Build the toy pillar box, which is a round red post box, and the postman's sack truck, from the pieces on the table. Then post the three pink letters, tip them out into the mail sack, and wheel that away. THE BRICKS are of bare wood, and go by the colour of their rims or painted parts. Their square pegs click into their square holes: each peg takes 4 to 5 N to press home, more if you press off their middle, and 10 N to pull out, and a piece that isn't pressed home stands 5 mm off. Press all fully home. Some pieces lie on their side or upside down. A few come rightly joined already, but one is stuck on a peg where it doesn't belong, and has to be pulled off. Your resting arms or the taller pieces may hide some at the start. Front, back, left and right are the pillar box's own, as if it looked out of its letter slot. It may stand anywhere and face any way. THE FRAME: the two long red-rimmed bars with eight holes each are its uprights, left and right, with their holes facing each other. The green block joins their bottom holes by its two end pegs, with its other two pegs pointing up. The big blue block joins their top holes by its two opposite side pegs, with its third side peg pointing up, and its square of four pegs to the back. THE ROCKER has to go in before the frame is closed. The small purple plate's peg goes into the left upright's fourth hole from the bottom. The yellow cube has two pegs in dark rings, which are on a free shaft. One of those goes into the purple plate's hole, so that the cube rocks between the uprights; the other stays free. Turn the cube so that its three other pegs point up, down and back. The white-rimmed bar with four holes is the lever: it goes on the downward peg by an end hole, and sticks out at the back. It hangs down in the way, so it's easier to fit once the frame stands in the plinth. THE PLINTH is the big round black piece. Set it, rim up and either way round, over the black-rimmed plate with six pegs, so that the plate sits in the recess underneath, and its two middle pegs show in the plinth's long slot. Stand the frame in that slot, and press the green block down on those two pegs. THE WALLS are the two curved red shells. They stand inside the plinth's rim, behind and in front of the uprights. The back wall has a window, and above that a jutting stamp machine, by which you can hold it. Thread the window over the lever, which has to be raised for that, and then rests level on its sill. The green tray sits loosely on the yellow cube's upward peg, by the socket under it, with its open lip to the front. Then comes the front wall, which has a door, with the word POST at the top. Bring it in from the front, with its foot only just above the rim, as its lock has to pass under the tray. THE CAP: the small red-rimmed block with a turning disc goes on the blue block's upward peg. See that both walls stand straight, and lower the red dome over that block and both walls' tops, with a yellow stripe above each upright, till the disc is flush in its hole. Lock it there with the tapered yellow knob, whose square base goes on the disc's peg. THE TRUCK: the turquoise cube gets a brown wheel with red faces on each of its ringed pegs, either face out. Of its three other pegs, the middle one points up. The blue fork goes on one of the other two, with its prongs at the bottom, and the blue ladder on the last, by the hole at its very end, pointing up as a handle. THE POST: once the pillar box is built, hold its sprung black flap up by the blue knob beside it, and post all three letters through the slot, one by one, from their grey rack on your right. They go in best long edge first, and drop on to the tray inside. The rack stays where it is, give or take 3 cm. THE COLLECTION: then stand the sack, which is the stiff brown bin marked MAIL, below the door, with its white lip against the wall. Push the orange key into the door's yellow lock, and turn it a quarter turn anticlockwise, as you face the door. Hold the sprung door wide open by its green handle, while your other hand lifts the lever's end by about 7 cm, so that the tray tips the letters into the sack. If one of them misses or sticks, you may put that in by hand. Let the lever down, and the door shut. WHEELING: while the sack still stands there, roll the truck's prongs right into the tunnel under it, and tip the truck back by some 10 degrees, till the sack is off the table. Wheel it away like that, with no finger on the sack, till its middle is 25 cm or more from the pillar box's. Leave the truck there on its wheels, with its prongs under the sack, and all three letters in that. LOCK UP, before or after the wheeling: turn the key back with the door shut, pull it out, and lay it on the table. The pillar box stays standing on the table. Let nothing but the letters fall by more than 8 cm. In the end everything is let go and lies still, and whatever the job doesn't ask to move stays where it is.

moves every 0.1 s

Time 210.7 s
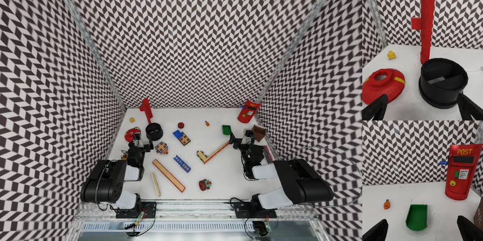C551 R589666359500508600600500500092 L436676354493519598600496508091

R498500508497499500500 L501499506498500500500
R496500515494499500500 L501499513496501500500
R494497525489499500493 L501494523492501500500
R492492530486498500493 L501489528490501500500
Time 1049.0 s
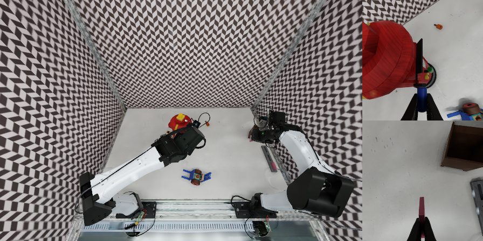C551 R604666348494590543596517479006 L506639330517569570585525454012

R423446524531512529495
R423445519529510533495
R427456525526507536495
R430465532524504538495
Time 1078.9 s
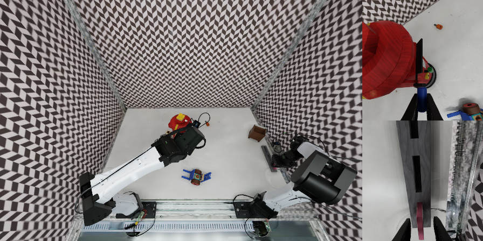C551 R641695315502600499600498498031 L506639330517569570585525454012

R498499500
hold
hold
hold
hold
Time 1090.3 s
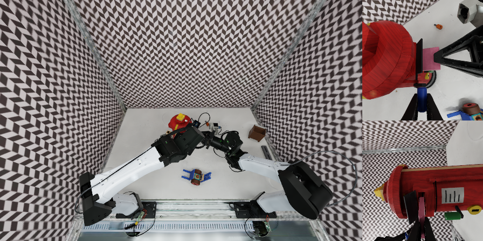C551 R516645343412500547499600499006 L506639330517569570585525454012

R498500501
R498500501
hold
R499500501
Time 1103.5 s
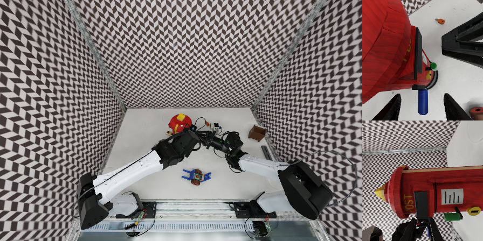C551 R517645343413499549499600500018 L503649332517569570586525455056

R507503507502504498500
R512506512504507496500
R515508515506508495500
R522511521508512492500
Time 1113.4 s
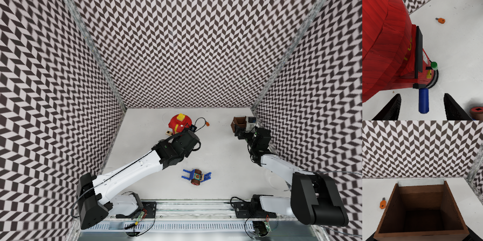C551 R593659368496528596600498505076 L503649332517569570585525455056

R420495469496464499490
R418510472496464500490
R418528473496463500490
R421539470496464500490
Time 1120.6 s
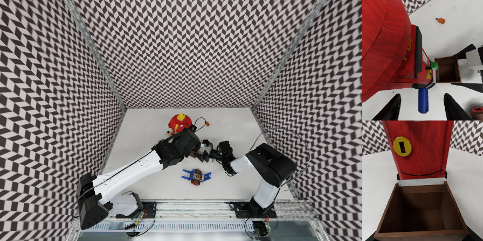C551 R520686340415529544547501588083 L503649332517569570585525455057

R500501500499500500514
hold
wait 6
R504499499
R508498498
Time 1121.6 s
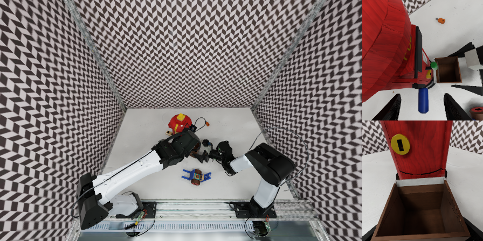C551 R520686340415529544547502588090 L503649332517569570585525455057

R513496496
R516495492
R518493489
R519493487501499500500
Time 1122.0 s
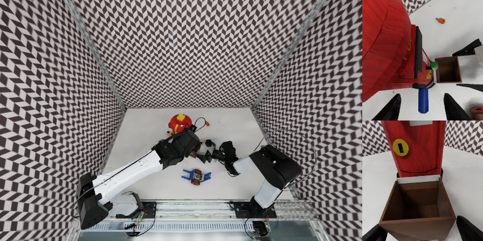C551 R524684339415529545548503588090 L503649332517569570585525455057

R523494487
R526495487501498499500
R531495486
R534495484
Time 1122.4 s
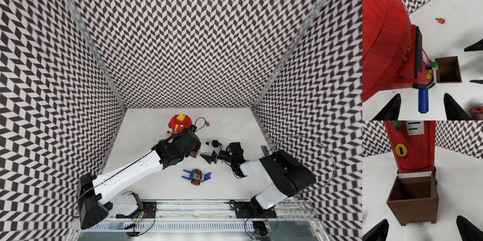C551 R534681337416528547549502587090 L503649332517569570585525455057

R535498497498503497486
R533501510495508496486
R529506532492516494480
R526508550490522493487
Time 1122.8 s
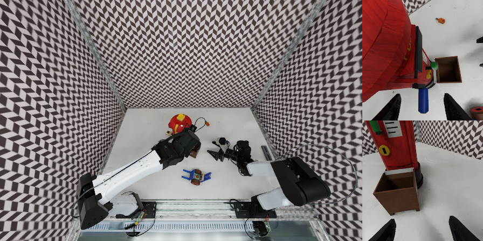C551 R543679342422531554558502582068 L503649332517569570585525455057

R529508563489528492481
R535513567486533491487
R541517561485535491489
R544516555486535491495
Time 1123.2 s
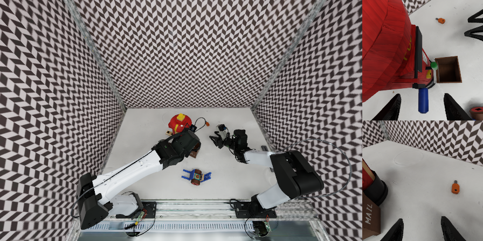C551 R549677361439539569576502565050 L503649332517569570585525455057

R539517547487532492500
R534518543489529493500
R521522537491521495500
R511526533493515496500
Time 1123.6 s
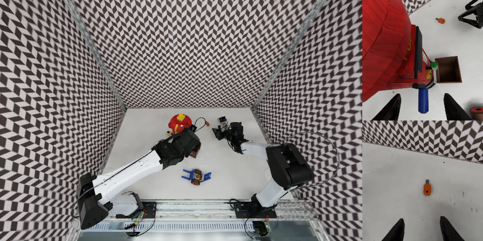C551 R558681378463549579591502541048 L503649332517569570586525455057

R501527526495509497500
R495524522497505498500
R493519518499503499500
R493514518
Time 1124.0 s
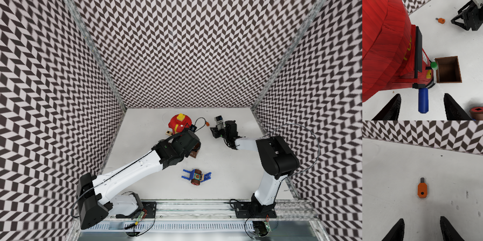C551 R557689384468553578593502537048 L503649332517569570586525455057

R493511516
R493509515
R495507514
R496506513
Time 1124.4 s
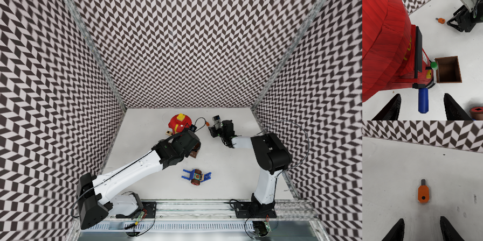C551 R555692388468553578593501537048 L503649332517569570586525455057

R497504513
R497504512
R497504510
R497505509
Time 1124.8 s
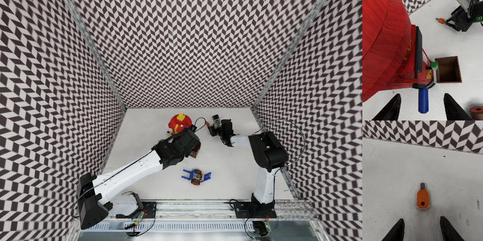C551 R554693391468553579593501537048 L503649332517569570586525455057

R498505508
R498504508
R499503506
R499502505
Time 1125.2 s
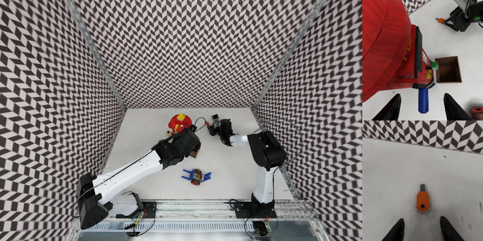C551 R553693392468553579593501537048 L503649332517569570586525455057

R499502504
R499502504
R499502503
R499503503
R500502503
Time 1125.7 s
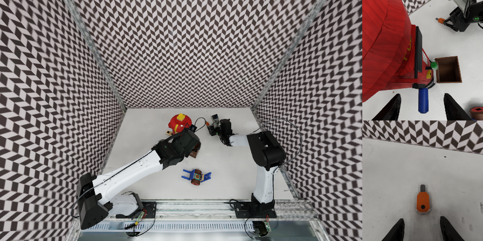C551 R553694392468553579593501537048 L503649332517569570586525455057

R500501503
R500501503
R500501502
R500502502
R500502502
R500502502
R501502502
R500502502
R500501502
hold
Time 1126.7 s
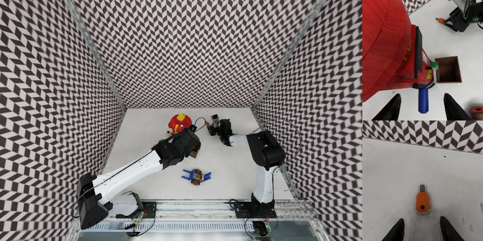C551 R553694392469553579593501536048 L503649332517569570586525455057

hold
R500502503
R499504504
R498506507
R497508509500502499500
R496507511
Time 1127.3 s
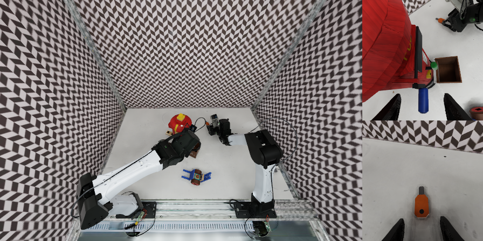C551 R553696394469553579593501536048 L503649332517569570586525455057

R496507511
R498506508
R499506506
R499506506
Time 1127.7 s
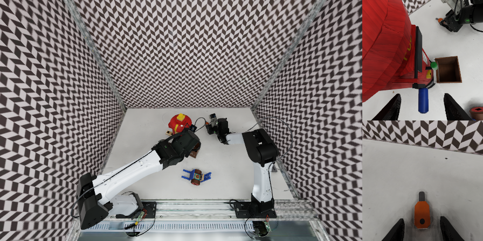C551 R551697398470552580594500535048 L503649332517569570586525455057

R499505504
R499506503
R499507502
R499507503
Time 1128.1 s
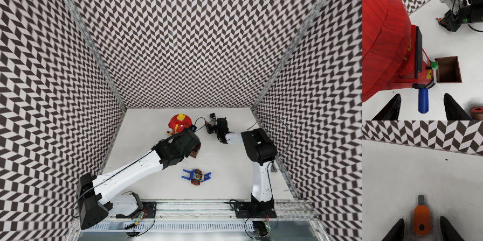C551 R551697399470552580594500535048 L503649332517569570586525455057

R499506503
R500505501
R500505499
R500505498
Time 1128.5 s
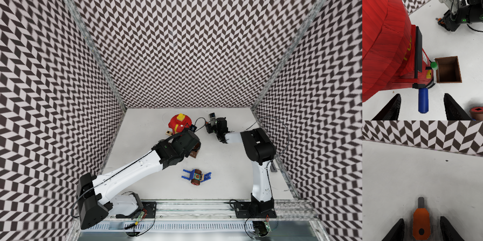C551 R551698400470551580594500535048 L503649332517569570586525455057

R500505498
R500505498
R501505498
R501505498
R501505499
R501505499
R501505499
R501505498
R501504499
R501504499
R501504499
R501503499
R501503499
R501503499
R500503499
R501502499
R501502499
R500502499
R500502499
hold
R500502499
hold
R500502499499500500460
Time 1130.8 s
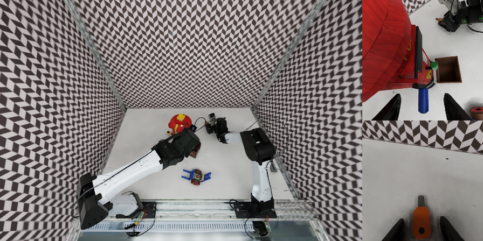C551 R551699400471552580594500535038 L503649332517569570586525455057

R500502499499500500460
R500501499499500500472
R500501500500500500479
R500501500500500500479
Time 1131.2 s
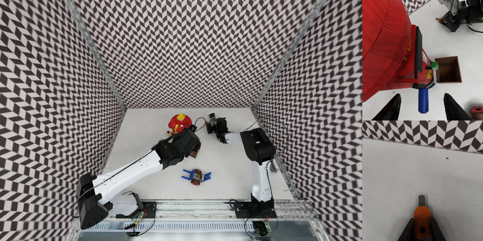C551 R551699400471552580594500534021 L503649332517569570586525455057

R500501500500500500479
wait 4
R500497500
R500493500
R500488500
R500484500
R500479499500500502490
R501473498500500503490
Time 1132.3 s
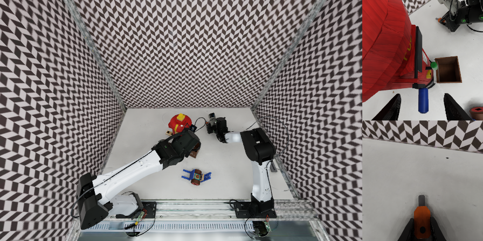C551 R551699400471554579594501534021 L503649332517569570586525455057

R499469495500499507490
R498464494501499510490
R495461491502498513490
R495462487501497516490
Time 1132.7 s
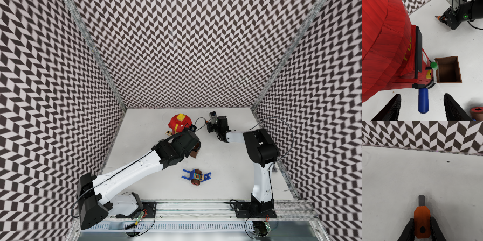C551 R549694398467552578594508534021 L503649332517569570586525455057

R493462482499495519490
R491458480499494522490
R490451476499493526490
R488447471498493529490
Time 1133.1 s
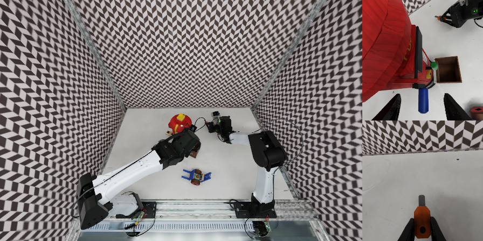C551 R547687392454549574589528536021 L503649332517569570586525455057

R486442464496491532490
R484439459495489534490
R485439453493486535490
R486440449492485535490
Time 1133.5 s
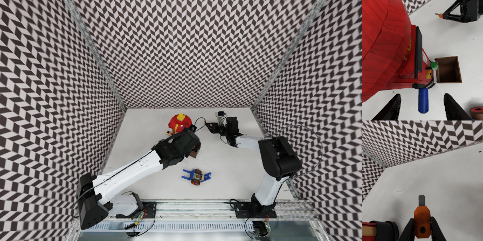C551 R543674380435538566573557538021 L503649332517569570586525455057

R487445446489483534490 L500498497
R487449445488482532490 L501496494
R488456448486480531490 L499493492
R489462450485479529490 L498491489
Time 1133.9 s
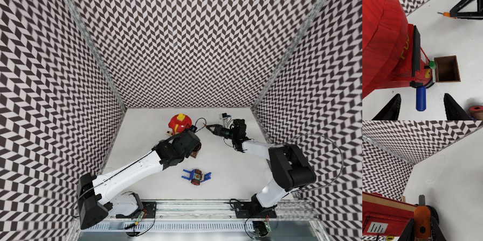C551 R539663366418524552545582535021 L503649331517569570585525454057

R492467451484477527490 L496487488
R494469449483476525490 L495485486
R497470446483474522490 L494483484
R500470443482473519490 L493483482
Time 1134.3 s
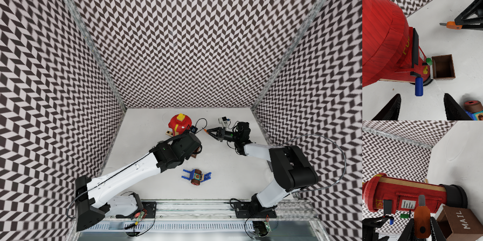C551 R537660356407512533521595523021 L503645328518569570585524454057

R502474443483473515490 L493486479498497502500
R504477443483473512490 L493490477498494503500
R499488449486475508490 L495504478497489505500
R493497454488477505490 L496517480497484507500
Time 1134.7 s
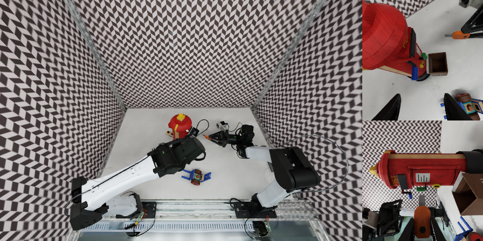C551 R537656341400502507502600504021 L505640320517569570587523457057

R486508469493483503490 L497527485499481508500
R479519481496489501490 L497530488501480508500
R478521488499494501490 L496523490504481507500
R481517492502497501490 L496517492506482505500
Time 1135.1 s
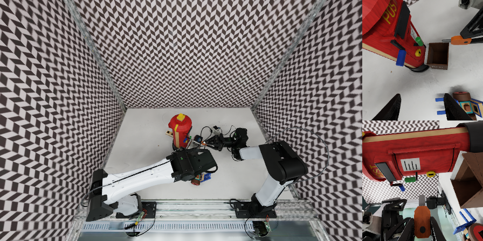C551 R530662336400501494501600496021 L507649316502571571591528470057

R485512496503500501490 L496511494507485504500
R487510498504501501490 L495509495508487504500
R488508498504502500490 L495507495508489505500
R490508498504502500490 L496506495508491505500
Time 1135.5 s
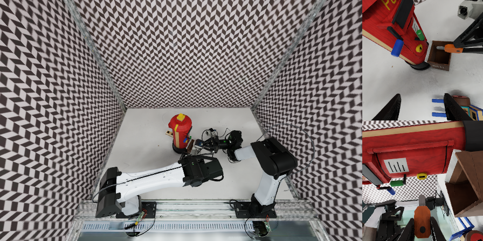C551 R525667335400501493501600496021 L508652313493567574594530482057

R491504500504502500490 L496505496507493505500
R492503502504501501490 L496504497507494505500
R492500504504501501490 L496502498506495505500
R493497505505501501490 L496502498506496506500
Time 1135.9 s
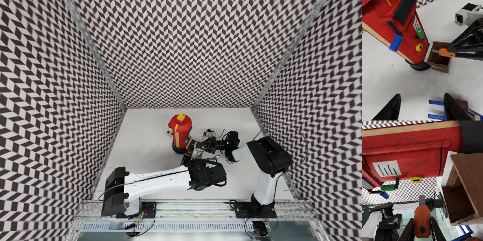C551 R522669335400501494501600496021 L509654312490563577595529489057

R494495504504501501490 L496502498505497506500
R495495504504501501490 L496502498505498506500
R495496503503501500490 L496502498504498506500
R496497503 L496502498504499506500
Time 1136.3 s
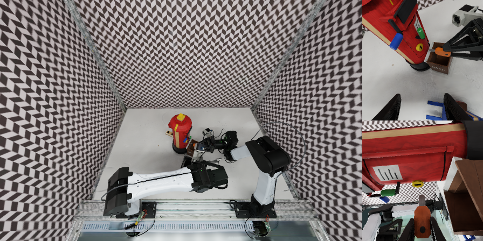C551 R520669336400501494501600497021 L510654312489561579595529492057

R498497502 L495502499503499507500
R499497501 L495502499503499507500
R500497501503500500490 L494502500502500508500
R500497500503500501490 L495502500502500508500
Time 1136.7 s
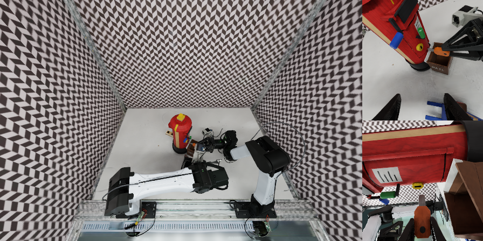C551 R519669337400501494501600496021 L510654311488560579596528493057

R500497500503500501490 L495501500502500507500
R500497499503500500490 L495501500502500507500
R500496499503500500490 L495501499502500507500
R501496499503500500490 L495501499502500507500
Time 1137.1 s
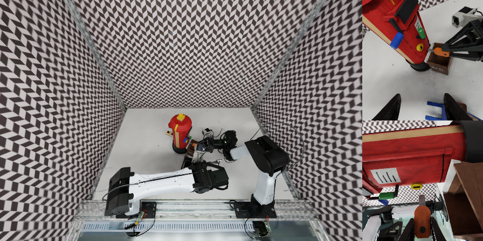C551 R519669337400501494501600496021 L510654311488560579596528493057

R501495499504500501490 L495501500502500508500
R501495499504500501490 L495501500502500508500
R501495499504500501490 L495502500501501508500
R501495499503500501490 L494502500501501507500
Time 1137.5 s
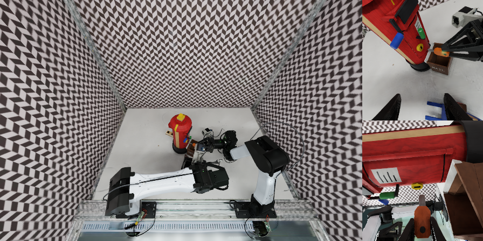C551 R519669337400501494501600496021 L510654311488560579596528493057

R501496499503500500490 L494502500501501507500
R501496499503500500490 L494502499501500507500
R501496499 L494502499501500507500
R501495499503500501490 L494502500501501507500
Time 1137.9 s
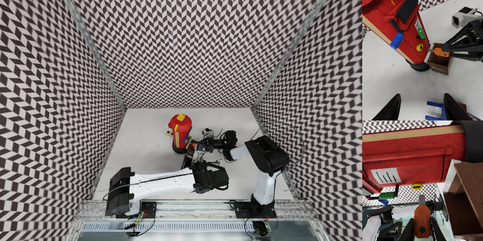C551 R519669337400501494501600496021 L510654311488560579596528493057

R501495499504500501490 L494502500501501507500
R501495499504500501490 L494502499501501507500
R501496499503500500490 L494502499501501507500
R501496499503500500490 L494502500501500507500
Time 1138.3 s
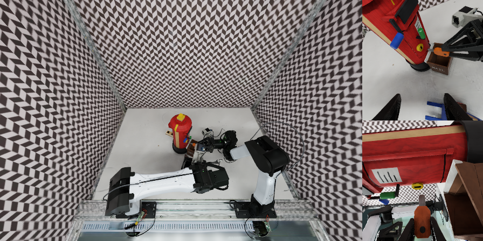C551 R519669337400501494501600496021 L510654311488560579596528493057

R501496499 L494502500501500507500
R501496499503500500490 L494502500501501507500
R501495499504500501490 L494502500501501507500
R501495499504500501490 L494502499501501507500
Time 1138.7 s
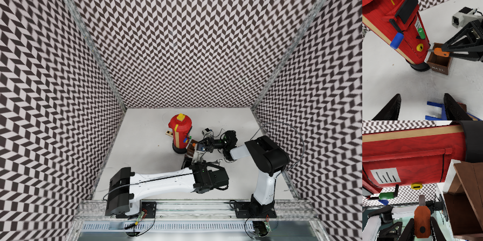C551 R519669337400501494501600496021 L510654311488560579596528493057

R501495499504500501490 L494502499501501507500
R501496499503500500490 L494502499501500507500
R501496499503500500490 L494502500501500507500
R501496499 L494502500501501507500
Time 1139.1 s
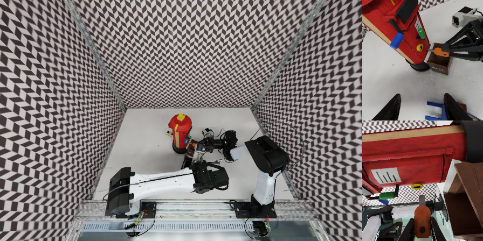C551 R519669337400501494501600496021 L510654311488560579596528493057

R501496499503500501490 L494502499501501507500
R501495499504500501490 L494502499501501507500
R500497500502500501490 L494502500501500507500
R499499500501500500490 L494502499501501507500
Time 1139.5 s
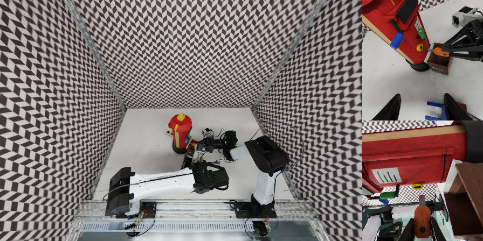C551 R519669337400500494501600496021 L510654311488560579596528493057

R498497500502501501490 L494502499501501507500
R496493500503501502490 L494502500501501507500
R496492501504501502490 L494502500501501507500
R496492502504501502490 L494502499501501507500
